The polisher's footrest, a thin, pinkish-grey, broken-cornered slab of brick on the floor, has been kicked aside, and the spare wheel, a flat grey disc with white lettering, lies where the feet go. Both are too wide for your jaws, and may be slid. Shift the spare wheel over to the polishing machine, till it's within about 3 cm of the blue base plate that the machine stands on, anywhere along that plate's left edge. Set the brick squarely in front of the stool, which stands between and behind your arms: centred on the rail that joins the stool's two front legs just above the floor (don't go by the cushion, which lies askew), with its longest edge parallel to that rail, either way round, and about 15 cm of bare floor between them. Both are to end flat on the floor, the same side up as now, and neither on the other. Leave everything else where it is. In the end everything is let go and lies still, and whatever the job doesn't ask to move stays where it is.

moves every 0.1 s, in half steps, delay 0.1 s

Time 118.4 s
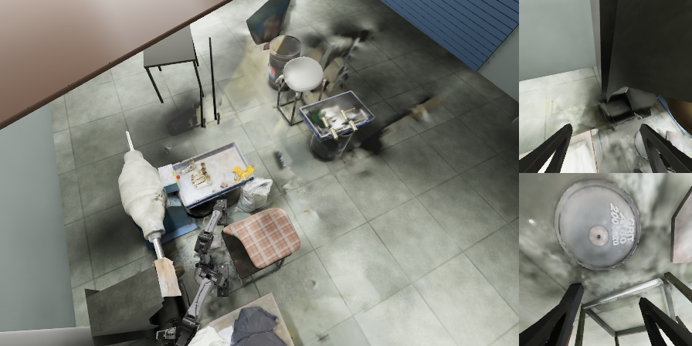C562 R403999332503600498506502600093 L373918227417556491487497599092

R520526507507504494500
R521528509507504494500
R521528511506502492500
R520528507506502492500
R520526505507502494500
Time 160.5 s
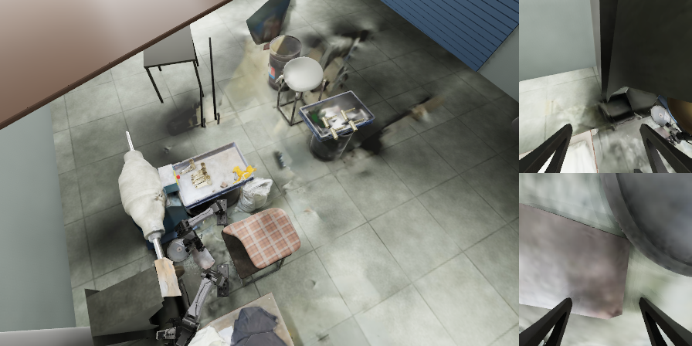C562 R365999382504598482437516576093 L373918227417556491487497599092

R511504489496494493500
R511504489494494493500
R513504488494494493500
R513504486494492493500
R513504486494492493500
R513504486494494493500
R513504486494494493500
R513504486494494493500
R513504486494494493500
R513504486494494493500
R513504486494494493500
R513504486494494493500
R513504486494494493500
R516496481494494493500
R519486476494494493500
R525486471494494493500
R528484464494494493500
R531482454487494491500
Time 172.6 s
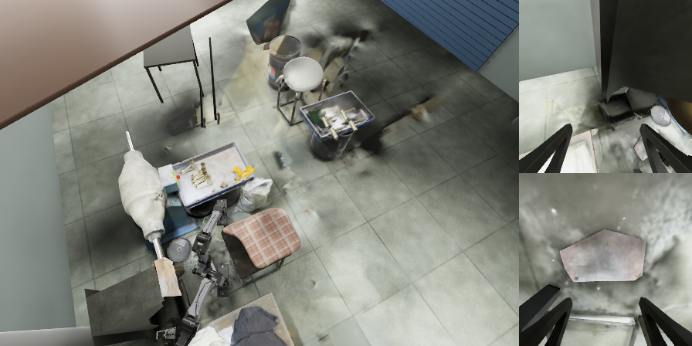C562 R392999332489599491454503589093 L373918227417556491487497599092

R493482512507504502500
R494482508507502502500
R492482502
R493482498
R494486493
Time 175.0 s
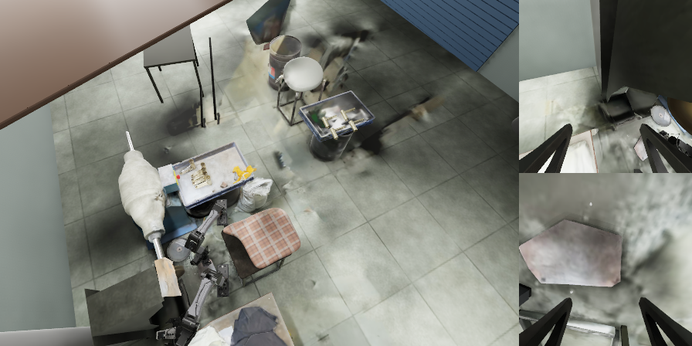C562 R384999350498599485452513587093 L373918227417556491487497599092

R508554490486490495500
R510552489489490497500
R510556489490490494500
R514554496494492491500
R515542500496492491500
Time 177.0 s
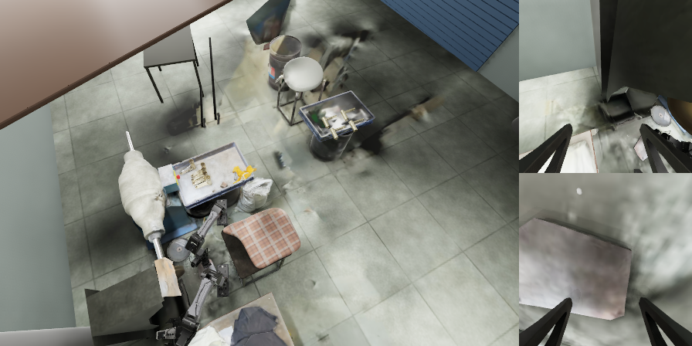C562 R383999348502598481449517584093 L373918227417556491487497599092

R513510501497496495500
R507504494
R505504497
R505504497
R505504495
R505504497
R505504497
R505504497
R505504497
R505504495
R505504497
R509498487
R513490478
R518488468
R518486460495500497500
R520480443488500495500
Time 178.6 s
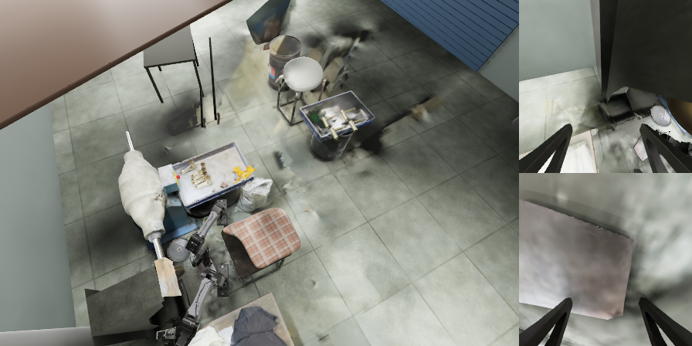C562 R385999349504598482448518583093 L373918227417556491487497599092

R518476435485500491500
R516474434485502491500
R517472423483504492500
R521470416484504494500
R523470409482504494500
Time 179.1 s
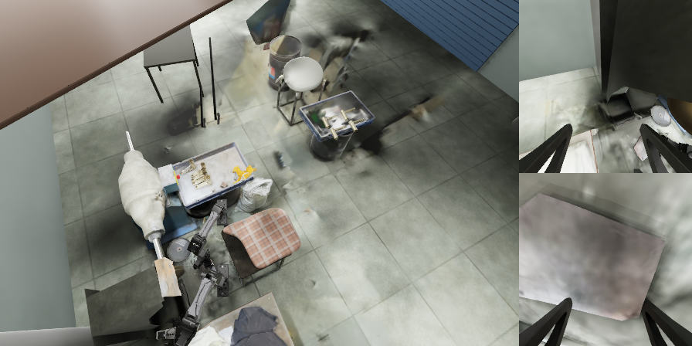C562 R388999344507598480448520583093 L373918227417556491487497599092

R520472410482504496500
R514472413483506498500
R511474418485506498500
R513474418485506500500
R513476418485506500500
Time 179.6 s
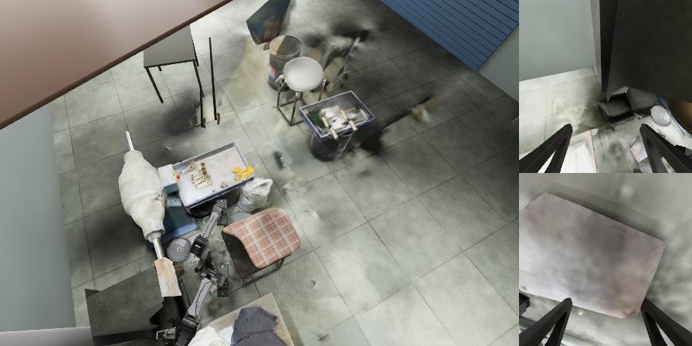C562 R392999337508597479449522583093 L373918227417556491487497599092

R515476417485506500500
R514478420485506500500
R513478424485506500500
R507482442488506501500
R503484458490506503500
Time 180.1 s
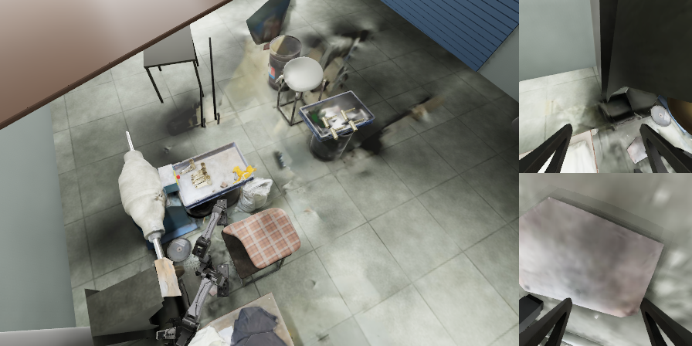C562 R395999330508597478451523584093 L373918227417556491487497599092

R495492483497506505500
R490496503502506508500
R489490511504506509500
R487484520504506509500
R485462521507506511500
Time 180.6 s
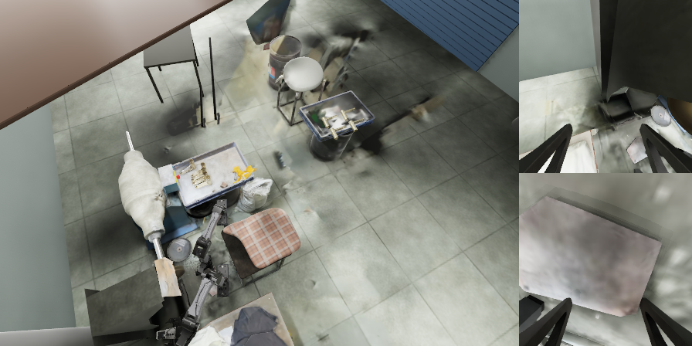C562 R396999332508597479452522585093 L373918227417556491487497599092

R476434504507506513500
R467404478505506517500
R460386457501506520500
R466380464508506521500
R473386484515508519500
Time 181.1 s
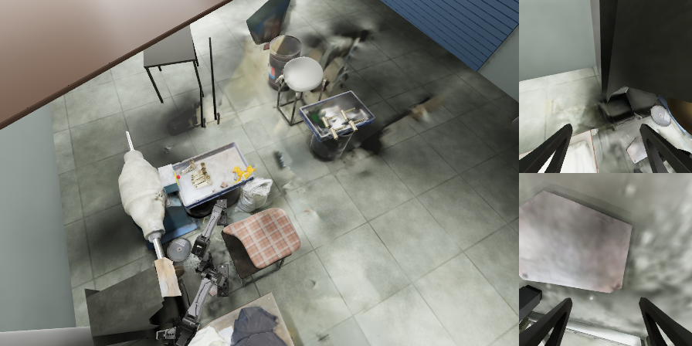C562 R395999335505599485453516587093 L373918227417556491487497599092

R487386497524508519500
R496382501528510519500
R497408503523510517500
R493438506516508514500
R490466515513508511500
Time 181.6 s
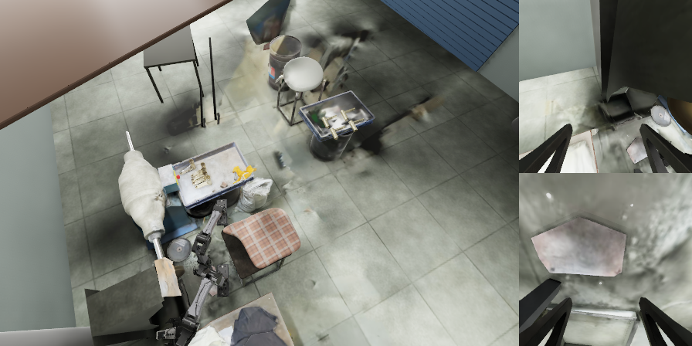C562 R394999331498600493453506588093 L373918227417556491487497599092

R488478518511508510500
R487478512508506508500
R487478506506506509500
R488478501504504507500
R491478496500504506500
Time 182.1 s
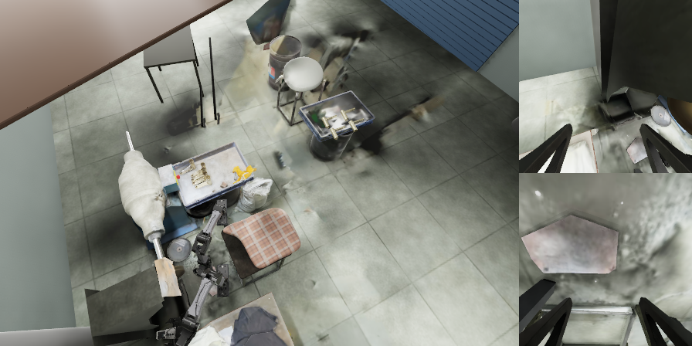C562 R394999334496600499455499589093 L373918227417556491487497599092

R494484491
R498492494
hold
hold
hold
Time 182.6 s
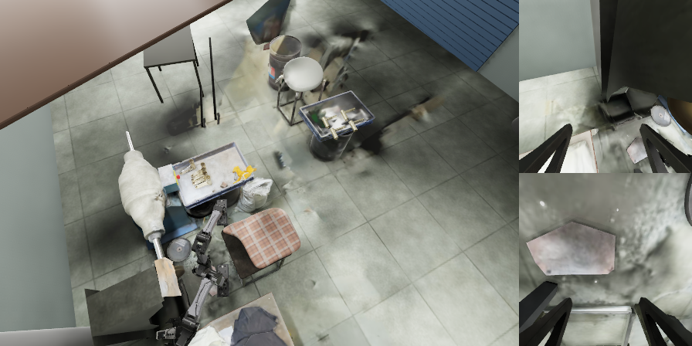C562 R393999334493600499456498590093 L373918227417556491487497599092

hold
hold
hold
hold
hold
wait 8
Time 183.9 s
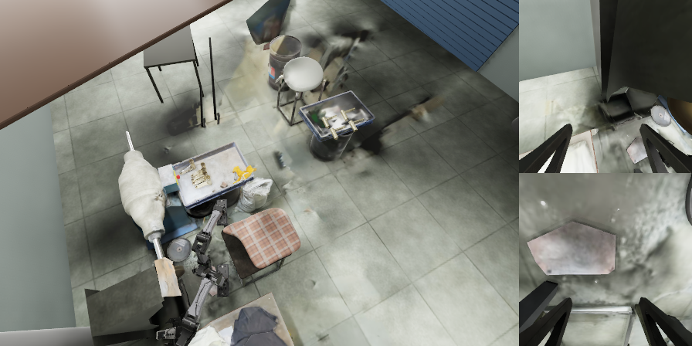C562 R393999333493600498456499590093 L373918227417556491487497599092

hold
hold
hold
hold
hold
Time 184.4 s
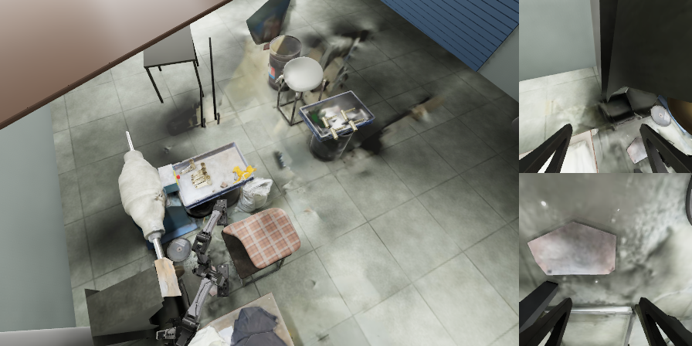C562 R393999333493600498456499590093 L373918227417556491487497599092

done
